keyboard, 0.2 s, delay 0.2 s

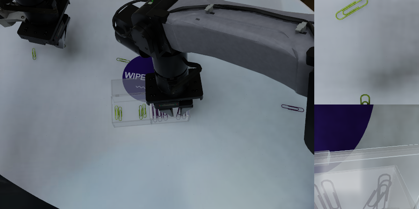R 42 541 196, 12 97 -20, 99 -11 7, 17. L -211 510 341, -1 100 -1, 22 1 97, 7. Camera 567, 0 93 36, 100 0 0

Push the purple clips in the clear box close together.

R> f1 L> x4
